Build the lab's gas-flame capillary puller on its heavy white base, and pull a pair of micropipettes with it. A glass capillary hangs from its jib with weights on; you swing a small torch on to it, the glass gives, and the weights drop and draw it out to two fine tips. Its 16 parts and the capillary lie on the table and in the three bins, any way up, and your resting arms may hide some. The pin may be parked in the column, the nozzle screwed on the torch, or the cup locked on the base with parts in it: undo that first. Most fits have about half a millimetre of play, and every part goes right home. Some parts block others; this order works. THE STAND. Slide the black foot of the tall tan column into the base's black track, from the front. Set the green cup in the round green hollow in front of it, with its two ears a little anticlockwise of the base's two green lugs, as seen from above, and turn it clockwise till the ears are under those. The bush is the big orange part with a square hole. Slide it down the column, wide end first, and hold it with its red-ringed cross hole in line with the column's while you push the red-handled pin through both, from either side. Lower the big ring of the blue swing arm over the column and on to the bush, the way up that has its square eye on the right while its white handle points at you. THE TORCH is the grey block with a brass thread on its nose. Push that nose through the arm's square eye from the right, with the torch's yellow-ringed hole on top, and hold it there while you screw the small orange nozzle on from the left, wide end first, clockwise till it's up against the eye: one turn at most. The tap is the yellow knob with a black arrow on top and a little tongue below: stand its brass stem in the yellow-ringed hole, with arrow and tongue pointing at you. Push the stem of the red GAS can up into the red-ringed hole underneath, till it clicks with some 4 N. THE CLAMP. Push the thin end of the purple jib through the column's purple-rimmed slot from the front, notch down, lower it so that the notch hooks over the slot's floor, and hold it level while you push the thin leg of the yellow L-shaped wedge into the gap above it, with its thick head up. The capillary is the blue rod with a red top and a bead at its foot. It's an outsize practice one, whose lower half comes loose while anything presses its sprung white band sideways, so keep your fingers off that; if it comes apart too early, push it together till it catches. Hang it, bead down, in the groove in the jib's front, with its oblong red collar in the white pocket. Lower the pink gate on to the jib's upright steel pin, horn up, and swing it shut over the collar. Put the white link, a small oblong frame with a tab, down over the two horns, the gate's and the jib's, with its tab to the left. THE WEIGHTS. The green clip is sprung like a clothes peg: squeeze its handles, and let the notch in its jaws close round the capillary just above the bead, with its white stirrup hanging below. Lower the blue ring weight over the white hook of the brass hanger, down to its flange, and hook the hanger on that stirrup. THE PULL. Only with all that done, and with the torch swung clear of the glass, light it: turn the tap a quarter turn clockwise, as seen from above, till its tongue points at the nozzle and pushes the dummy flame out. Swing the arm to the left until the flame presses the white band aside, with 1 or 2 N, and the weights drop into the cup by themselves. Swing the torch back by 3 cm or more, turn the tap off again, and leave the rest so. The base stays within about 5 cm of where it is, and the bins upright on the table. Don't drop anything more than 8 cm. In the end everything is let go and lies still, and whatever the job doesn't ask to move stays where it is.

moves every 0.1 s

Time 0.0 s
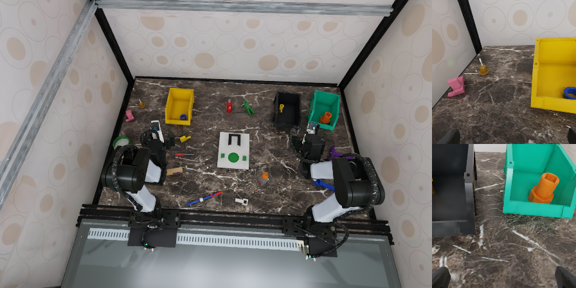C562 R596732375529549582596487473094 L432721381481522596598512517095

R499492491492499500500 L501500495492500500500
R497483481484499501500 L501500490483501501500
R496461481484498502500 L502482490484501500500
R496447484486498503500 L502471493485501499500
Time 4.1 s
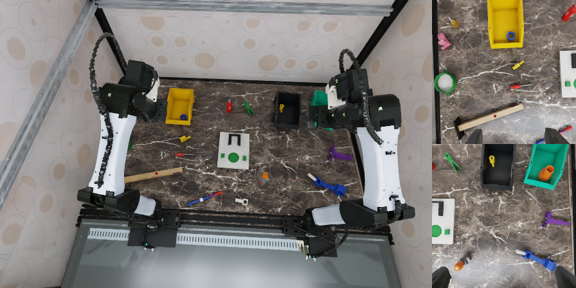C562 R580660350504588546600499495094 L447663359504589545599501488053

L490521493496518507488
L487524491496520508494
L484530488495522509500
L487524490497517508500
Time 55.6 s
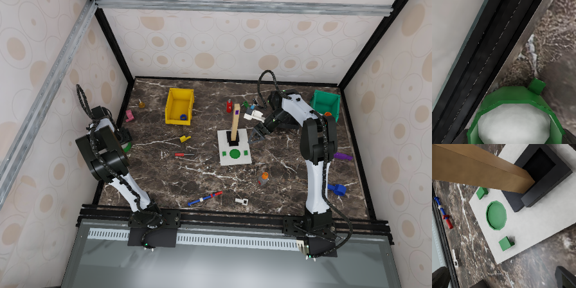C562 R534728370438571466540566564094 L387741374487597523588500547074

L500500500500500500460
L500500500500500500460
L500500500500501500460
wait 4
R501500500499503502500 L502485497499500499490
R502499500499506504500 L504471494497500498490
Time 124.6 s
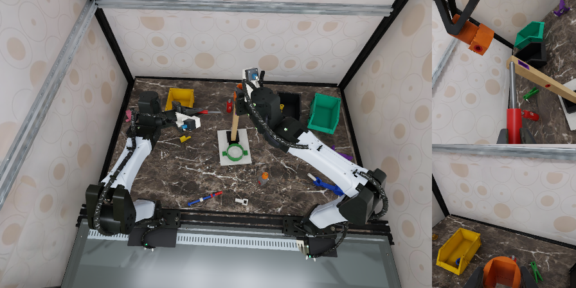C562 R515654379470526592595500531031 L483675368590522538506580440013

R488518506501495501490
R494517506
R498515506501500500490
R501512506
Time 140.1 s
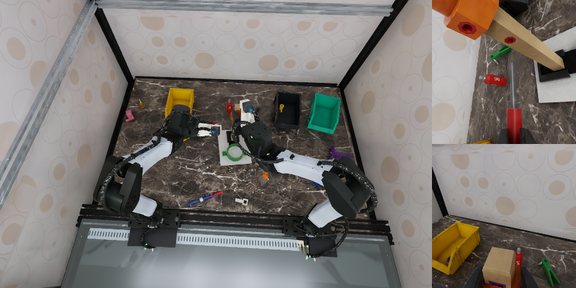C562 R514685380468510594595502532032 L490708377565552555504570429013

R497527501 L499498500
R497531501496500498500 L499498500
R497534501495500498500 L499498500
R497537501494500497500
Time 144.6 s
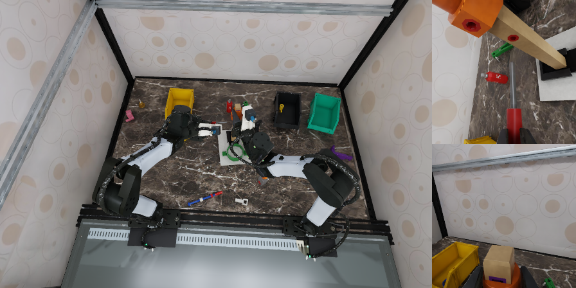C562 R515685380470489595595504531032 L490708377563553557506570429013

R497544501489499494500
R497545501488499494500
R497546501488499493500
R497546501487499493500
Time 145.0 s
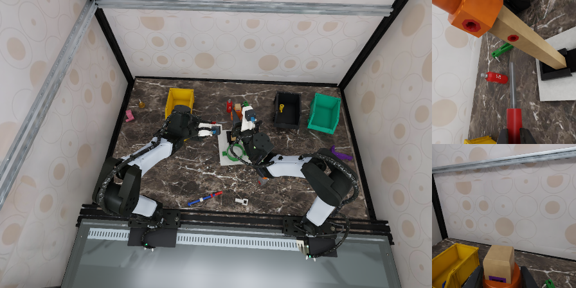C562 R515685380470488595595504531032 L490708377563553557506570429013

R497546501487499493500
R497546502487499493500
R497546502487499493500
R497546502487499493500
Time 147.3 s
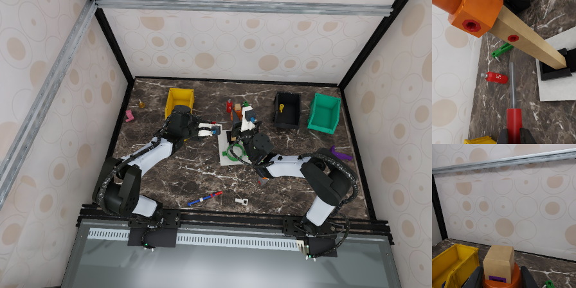C562 R515685380470487594595504531032 L490708377563553557506570429013

hold
R500504499 L501500499
R500509499 L502500499500500502500
R500516499501500501500 L502500499
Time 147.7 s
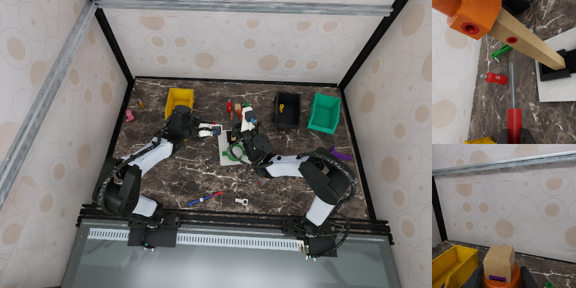C562 R515685380470484594595504531032 L491708376564553556505570429013

R500521499
R500522499 L498499502
R500526499496499499500 L498498502
R500531500494499499500 L499498502
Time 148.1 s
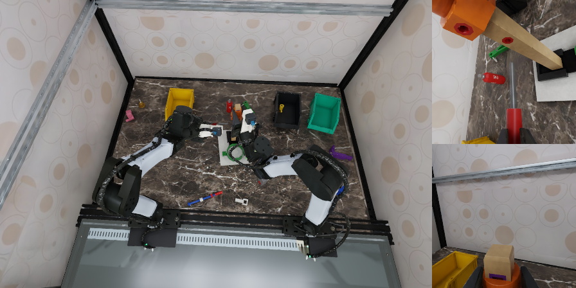C562 R515685380471478593595504530032 L491708376563554556504569428013

R500534500493499498500 L499497502
R500536500492499498500 L500497502
R500539500491499497500 L500496502
R499541501489499496500 L500496502
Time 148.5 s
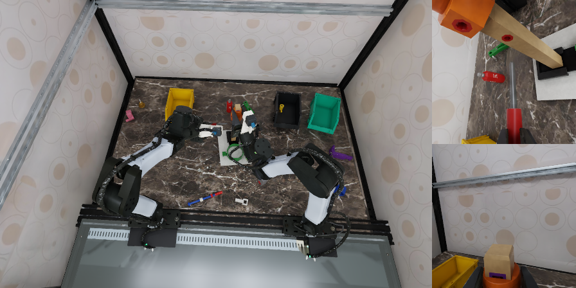C562 R515685380471474592595504531032 L490709376562554556504569428013

R499544502487500495500 L501496502
R499545502486500494500 L501496502
R499546502486500494500 L500497501
R499546502486500494500
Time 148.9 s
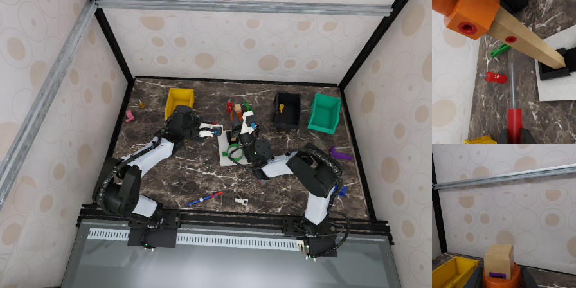C562 R515685380471473592595504531032 L491708376562554557504570429013

R499545502486500494500
R499546502486500494500
R499546502486500494500
R499546502486500494500
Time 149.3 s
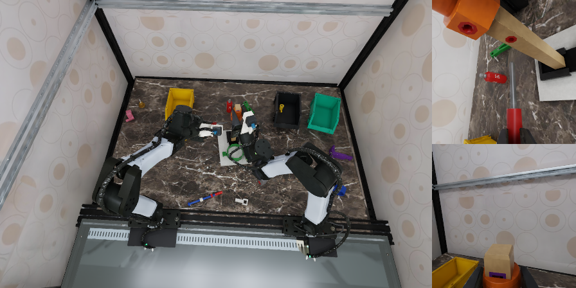C562 R515685380471473592595504531032 L491708376562554557504570429013

R499546502485500494500
R499546502485500494500
R499546502485500494500
R499546502485500493500
R500530501491500495500
R501515500496501496500
R501500499501501497500
R502486498506501498500
R501489499504501499500
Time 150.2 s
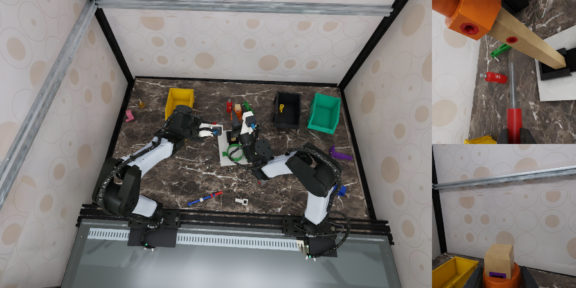C562 R515685379471473592595503531032 L491708376562554557504570429013

R501492500
R501492500
R502492500
R501492500502501501500
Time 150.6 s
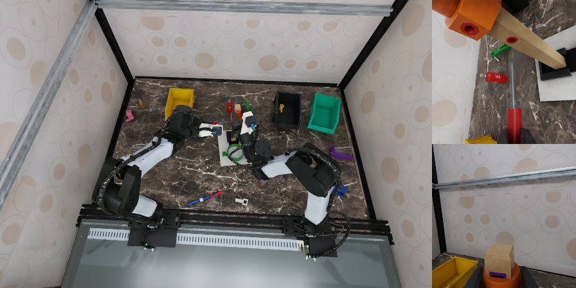C562 R515685379471472592595503531032 L491708376562554557504570429013

R501492500
R500495500501500501500
R500498499500500502500
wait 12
R500506500499500500500 L500500499500499500500
R499514500499500499500 L500500498
R500520500
R500525500
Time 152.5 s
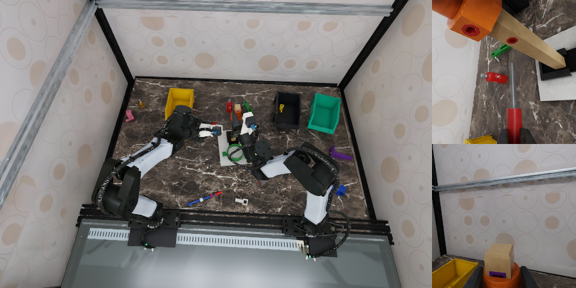C562 R515685379471470591595503531032 L491707376563553557504571429013

R499527501495500497500
R499527501494499497500
R499527501494499496500
R499527501493499496500
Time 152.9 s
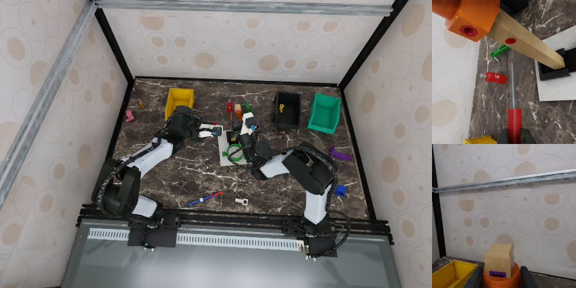C562 R515685379472469591595504531032 L491707376562554557504570429013

R499527501493499496500
R499527501493499496500
R499527501493499496500
R499527501493499496500
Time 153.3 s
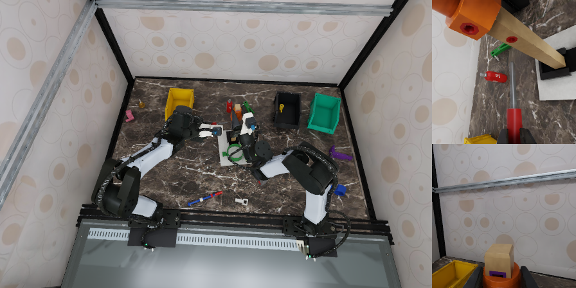C562 R515685379472469591595504531032 L490707376562554557505570429013

R499527501493499496500
R499518501494499496500 L499500496494499500500
R499510500494500497500 L498500493488499501500
R500502500495500497500 L496500489482498501500
R500494499496500498500 L497495489480499501500
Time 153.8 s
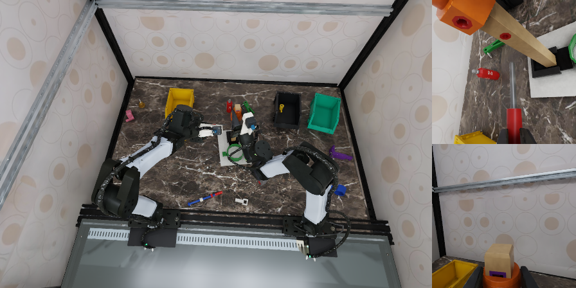C562 R515685379472470591595504530032 L490708374560560553506563423013

R500494499496500499500 L498486491478499499500
R501494499 L500481491476500498500
R501494498 L499487493479500499500
R500494498 L499494495483500499500
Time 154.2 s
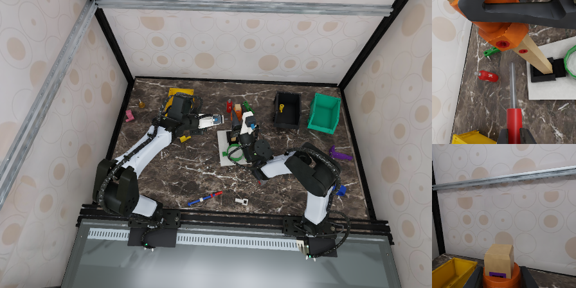C562 R515685380472472592595504530032 L491699375561564546508553416013

R500494498 L499501495485500500500
R500494498 L500499499488500500500
R500494498 L501493503492501499500
R500494498 L500492503494501498500
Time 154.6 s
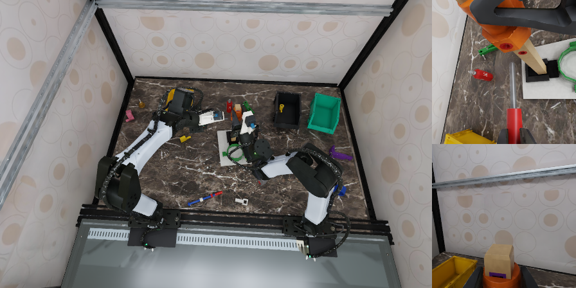C562 R515685379472474592595503530032 L491697375560568542509547412013

R500494499 L500494503494501498500
R500494499 L500498501494501499500
R500497499501499501500 L501500501495501499500
R499501499500499501500 L500502500495501499500
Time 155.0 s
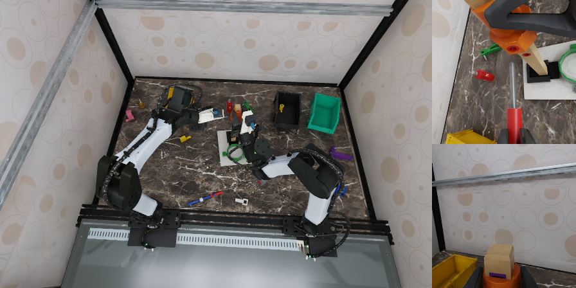C562 R515685379472475593595503530032 L491695375561568542509546412013

L500502500495501499500
R500502500 L500502500496501499500
R500503500499499500500 L500501500496501499500
R500503500 L500501500497501500500
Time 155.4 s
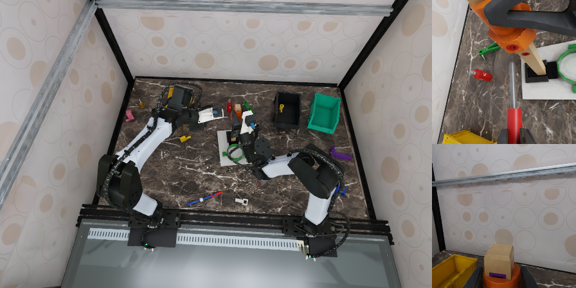C562 R515685379472475593595503530032 L491696375561569540509544411013

R500503500
R500504500
R500504500
R500503500
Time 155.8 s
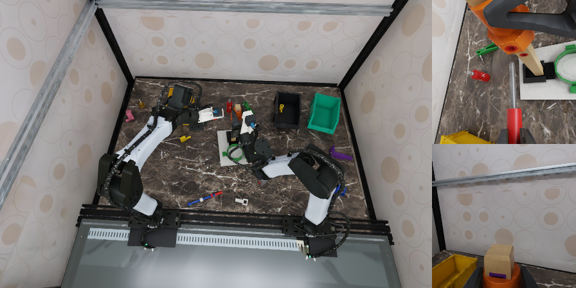C562 R515685379472475593595503530032 L491696375561569538509542410013

R500503500
R500503500
R500503500
R500503500 L503499501501501500500
R500503500 L506498501501502500500
R500503500 L507498502
R500503500 L508498501501503499500
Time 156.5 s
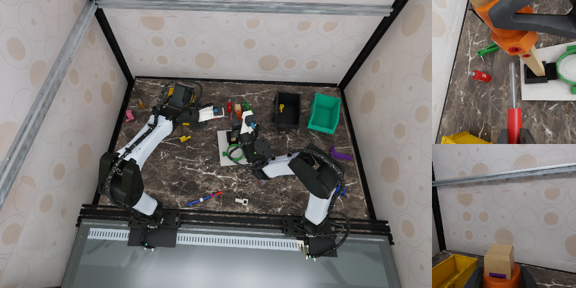C562 R515685379472475593595503530032 L491696376561569538509542410013

R500503500 L506499500
R500503500 L505500499
R500503500 L504499499
R500503500 L504498499
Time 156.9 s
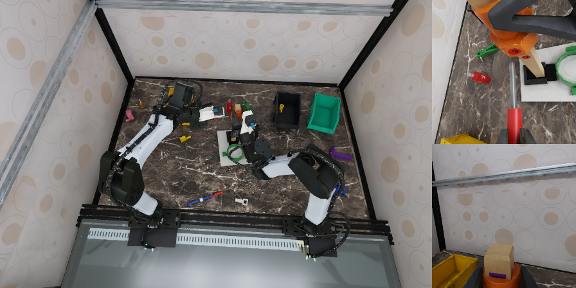C562 R515685379472475593595503530032 L492696376562569538508542410013

R500503500 L504499499
R500503500 L504499499
R500503500 L503499500
R500503500 L503499500
R500503500 L502499500
R500503500 L502499500
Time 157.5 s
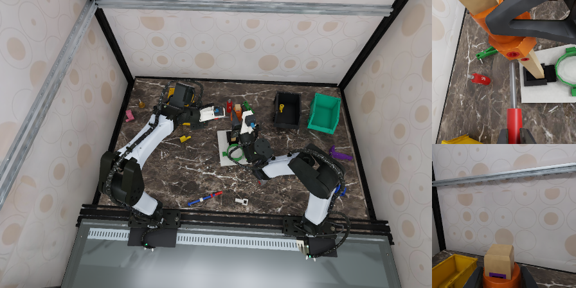C562 R515685379472475593595503530032 L492696376562569537507542410013

R500503500
R500503500
R500503500
R500503500
R500503500 L502500500
R500503500 L504500500
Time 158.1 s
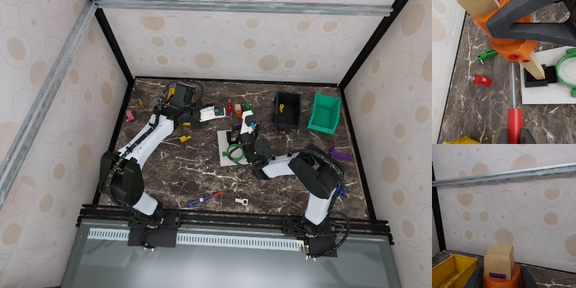C562 R515685379472475593595503530032 L493695376563568537507543410013

R500503500 L505500501
R500503500 L505500502500499501500
R500503500 L508500501
R500503500 L510500501
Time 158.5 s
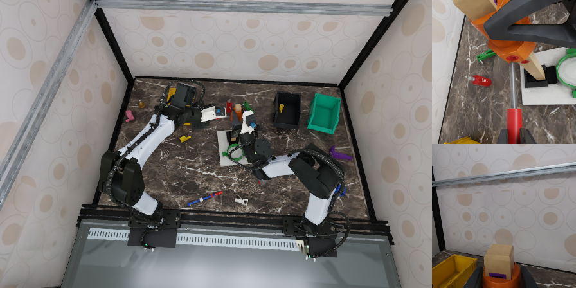C562 R515685380472475593595504530032 L494695376562569538507544410013

R499503500 L509500500
R498503499 L500500500
R498503499 L500500500500500500500
R498503499
R498503499
R498503499 L497500499
R498503499 L494500499
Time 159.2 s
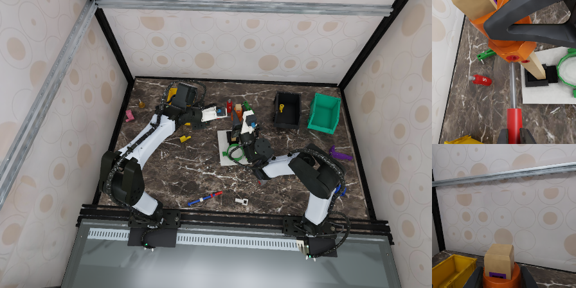C562 R515685380472475593595504530032 L494695376561569538507544410013

R498503499 L492499498500500501500
R498503499 L490499496
R498503500 L488499495
R499503500 L489499496
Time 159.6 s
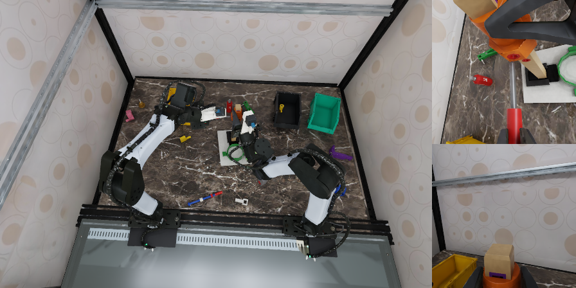C562 R515685379472475593595503530032 L493695376562569538506545411013

R499503500 L490499496
R499503500 L493499495
R499503500 L493499495
R499502500 L493498495
R499503500 L493498495
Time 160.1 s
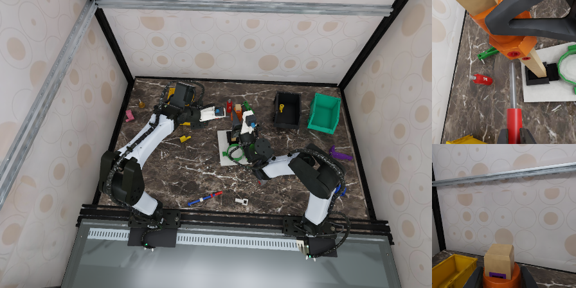C562 R515685379472475593595503530032 L492695376562569538505544411013

R499503500 L493498496
R499503500 L494498496
R499503500 L496498497
R499502500 L498500498
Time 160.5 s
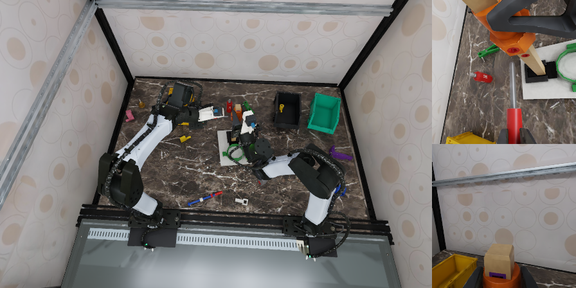C562 R515685379472475593595503530032 L491694376561569538506544411013

R499503500 L499502499
R499503500 L499503499
R499502500 L500502500
R500502500 L500502500
R500503500 L500502500
R500503500 L500502500
R500503500 L500502500
R499502500 L500502500
R500502500 L500502500
R500503500 L500502500
R500502500
R500503500 L503502500
R500503500 L506502501500499500500
R500502500 L507501501
R500502500 L507502502
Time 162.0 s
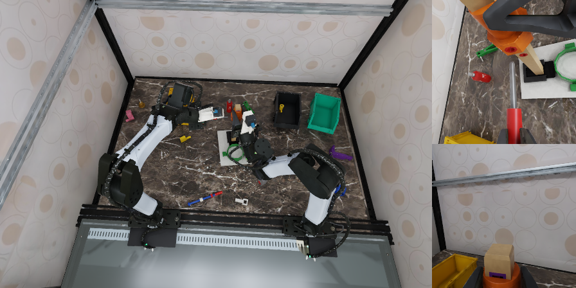C562 R515685379471475593595503530032 L491695375561570538506543410013

R500503500 L509503502
R500503500 L507503503
R500503500 L505502504
R499502500 L503502505
